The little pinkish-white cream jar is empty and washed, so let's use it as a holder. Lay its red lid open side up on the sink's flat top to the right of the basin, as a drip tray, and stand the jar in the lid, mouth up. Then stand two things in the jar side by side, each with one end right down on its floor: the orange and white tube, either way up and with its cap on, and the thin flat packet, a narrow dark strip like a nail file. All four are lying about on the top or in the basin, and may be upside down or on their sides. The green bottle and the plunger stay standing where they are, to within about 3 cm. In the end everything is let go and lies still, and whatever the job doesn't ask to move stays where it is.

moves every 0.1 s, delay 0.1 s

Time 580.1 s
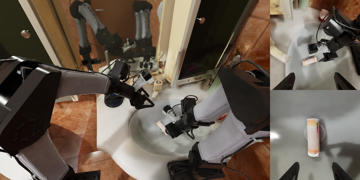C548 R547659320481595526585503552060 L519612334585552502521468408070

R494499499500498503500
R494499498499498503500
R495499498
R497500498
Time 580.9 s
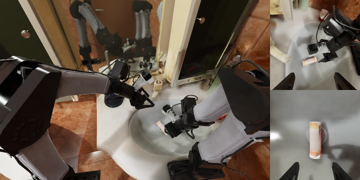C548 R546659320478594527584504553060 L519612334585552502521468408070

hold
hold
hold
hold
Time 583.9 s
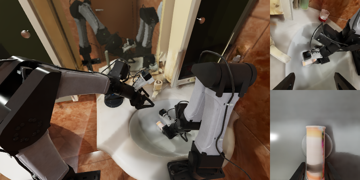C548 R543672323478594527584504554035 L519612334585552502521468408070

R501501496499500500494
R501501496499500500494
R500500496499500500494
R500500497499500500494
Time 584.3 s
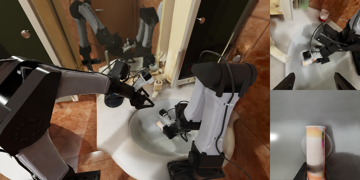C548 R543672322478594527584504554030 L519612334585552502521468408070

R500500498499500500495
R500500498499500500507
R500500498
R500500498
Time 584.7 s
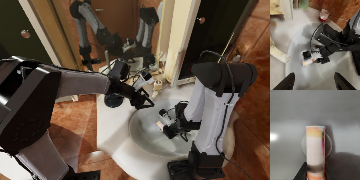C548 R543672322478594527584504554029 L519612334585552502521468408070

hold
R500500498
hold
R501497490495500499500
R502493481491500499500
R510485480490495490500
R517478483491490481500
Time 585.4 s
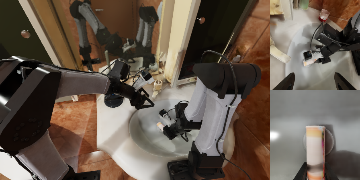C548 R544670318480596521585506553029 L519612334585552502521468408070

R527470497495484473500
R533466507496478468500
R545461515496478466500
R552456518495478465500
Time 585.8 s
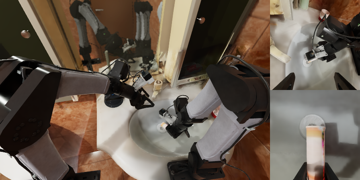C548 R552661320502598519574486566030 L519612334585552502521468408070

R557450515494479465500
R559445513494480465500
R560439510493482465500
R558434508491483466500
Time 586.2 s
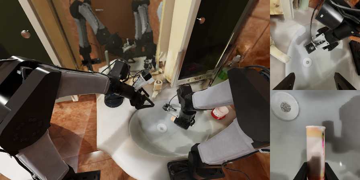C548 R567646325529594519554467578029 L519612334585552502521468408070

R557430507489485466500
R556426506488486466500
R555424504486488466500
R555422502484489466500
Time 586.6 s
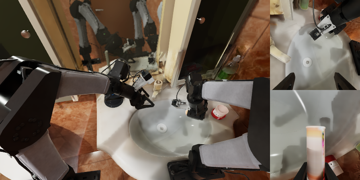C548 R583627328554583517532462587030 L519612334585552502521468408070

R554421502482491466500
R553421502480493467500
R549426502479495468500
R546433503478497469500
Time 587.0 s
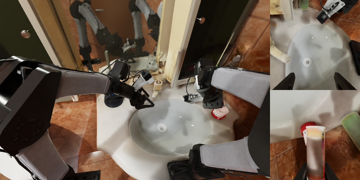C548 R597606329574567510515469594030 L519612334585552502521468408070

R538452502477498472500
R532466503477499475500
R521482505482498480500
R514492510488497483500
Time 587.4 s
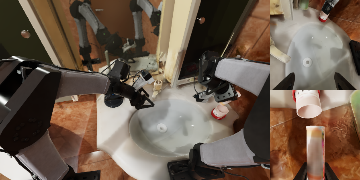C548 R605599329586551499507490599030 L519612334585552502521468408070

R509500509494498487500
R507509505496499490500
R505510502497500493500
R504507502498500494500
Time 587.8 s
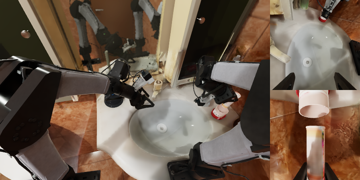C548 R607604329588547497505497600030 L519612334585552502521468408070

R504499503500501494500
R504495504500501494500
R504493504500501494500
R504492504501501494500
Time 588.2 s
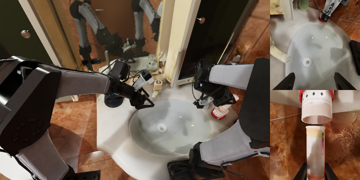C548 R607606329588546497505498600030 L519612334585552502521468408070

R504492504501501494500
R504492504501501494500
R504493504501500495500
R502494504501500497500
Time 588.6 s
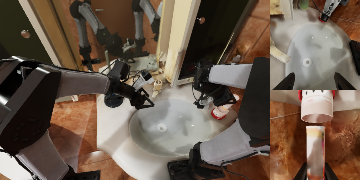C548 R608605329590543496506498600030 L519612334585552502521468408070

R501495503
R500497502
R500498502
R500498502
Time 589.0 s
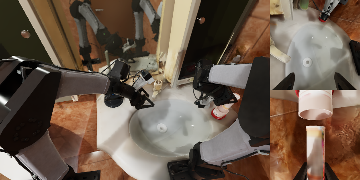C548 R608604329591542496506497600030 L519612334585552502521468408070

R500498502
R500499502
R500499502
R500499502
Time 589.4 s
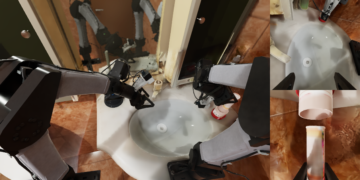C548 R608604329591542496506498600030 L519612334585552502521468408070

hold
hold
hold
hold
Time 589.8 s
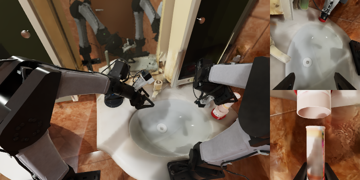C548 R608603330591542496506497600030 L519612334585552502521468408070

R500504500
R501506501501500500500
R501509500
R501512499
R501515496
R501518494
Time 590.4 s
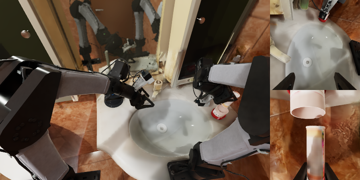C548 R609604332591541498505494600030 L519612334585552502521468408070

R500520492
R501521492
R501521493
R501521493
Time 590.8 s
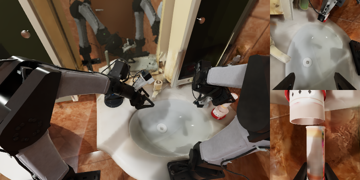C548 R609608332591541498505495600030 L519612334585552502521468408070

R500520493
R500522491
R499526490497501502500
R499529489496500503500
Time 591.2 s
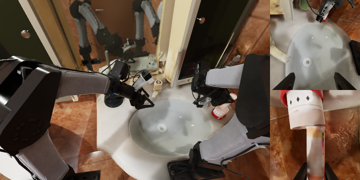C548 R609608333593538498506491599030 L519612334585552502521468408070

R498531489495500505500
R498529490495499505500
R501522494498500504500
R501520494499500503500
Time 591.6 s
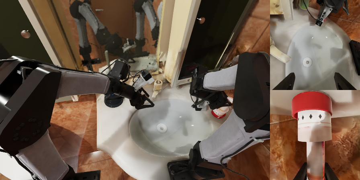C548 R609614332592539498505495600030 L519612334585552502521468408070

R501520492498500503500
R501520490497500504500
R501517490497500504500
R501515490497501504500
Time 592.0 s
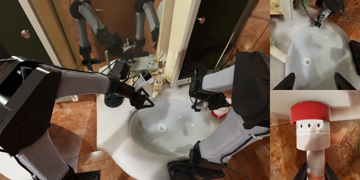C548 R609616332592539498504495600030 L519612334585552502521468408070

R501514490497501503500
R500513490497501503500
R500512490498501503500
R501511490498501503500
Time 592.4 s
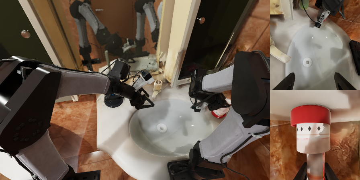C548 R609617332592540498504496600030 L519612334585552502521468408070

R500510491498501503500
R500507494
R500504498
R500503498
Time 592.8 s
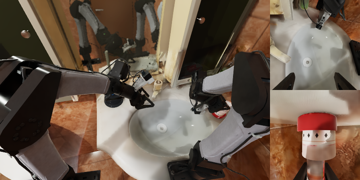C548 R609619330591542497505498600030 L519612334585552502521468408070

R500501498
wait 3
R501500501501500500500
R502500502502501499500
R503500502503501499500
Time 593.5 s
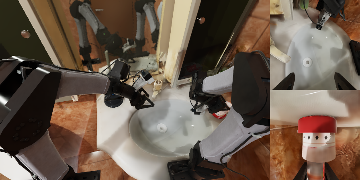C548 R609620330591542496505498600030 L519612334585552502521468408070

R504500502503501499500
R504499502503501499500
R504499502503501499500
R502499502
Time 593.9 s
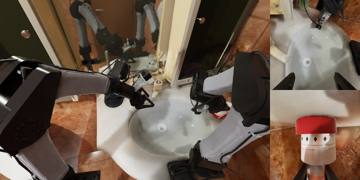C548 R610620330591542496507495600030 L519612334585552502521468408070

R501500502
R501500502
R501499502
hold
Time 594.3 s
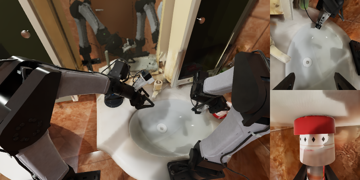C548 R611620330591542496507494600030 L519612334585552502521468408070

hold
hold
hold
hold
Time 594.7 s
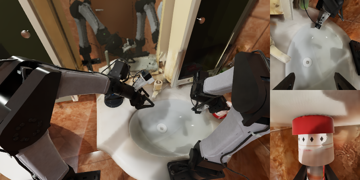C548 R611620330591541496507494600030 L519612334585552502521468408070

R500500500499500500537
R500500500500500500537
R500500500500500500521
hold
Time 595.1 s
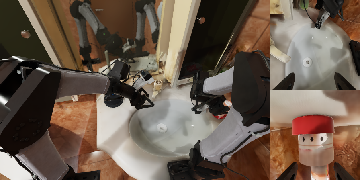C548 R611620330591541496507494600066 L519612334585552502521468408070

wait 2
R496495494497501501500 L493509502501499508496
R492491487494501501500 L487519505501498516500
R486484490500502505500 L480524512503498527495
R483476496510503508500 L476523519506498534495
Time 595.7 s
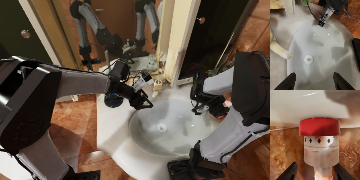C548 R610620327590543493508500600066 L516615336580560504526471408066

R484472500523508513500 L471519528509501538495
R487474497531513518500 L467518531509503541495
R490482489534518522500 L466518535508504541495
R493487483535522525500 L465517536506505540495
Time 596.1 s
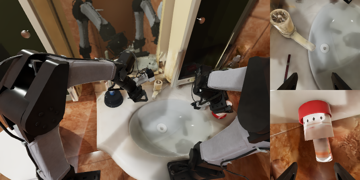C548 R607612327584555497518477596066 L511618350556582513534492406059

R495491481535524526500 L471516528503505535495
R494492483535525526500 L476515521502506531495
R493493485535526526500 L485513510500505523495
R493493486535527526500 L494511504499506518495
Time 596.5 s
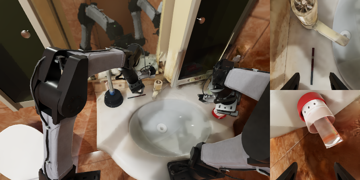C548 R609611319569572497548457576066 L506622361533593518531507405052

R493492488535528525500 L497507499498505512495
R493491489535528525500 L497504496498503508495
R493489491536528524500 L494502494498502506495
R493488493536528524500 L495501495498502505495
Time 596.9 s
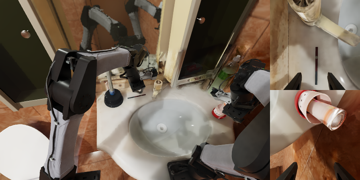C548 R610611311551586501578453543066 L506624362527595516528508404045

R492486495537527523500 L496500495499502505495
R492485497537527523500 L496500495499502504495
R494484496536526521500 L497500496499501503495
R497482495534526519500 L499499497499501502495
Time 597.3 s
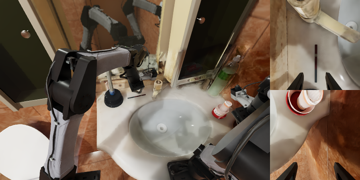C548 R611610304536593513593464502066 L505624361525596515527508404038

R498482497530523515500 L500499499500501501495
R499482499527520512500
R499483502522515508500
R500483502518512506500
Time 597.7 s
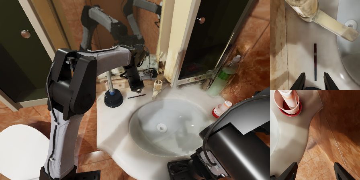C548 R613610298528593523594479472066 L505624361524596515526509404034

R499483507514507503500
R498484509511503501500
R497484512510501500500
R498484511509501500500
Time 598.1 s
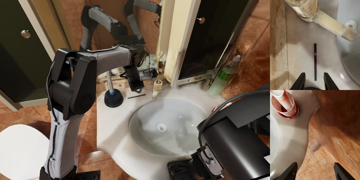C548 R613609297527593527592483466066 L505624361524596515526509404034

R498485510508501500500
R498485510508501500500
R499486509507500499500
R499491506505500499500
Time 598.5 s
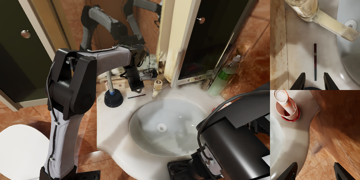C548 R613607299527591531592485464066 L505624361524596515526509404034

R499496503
hold
hold
hold
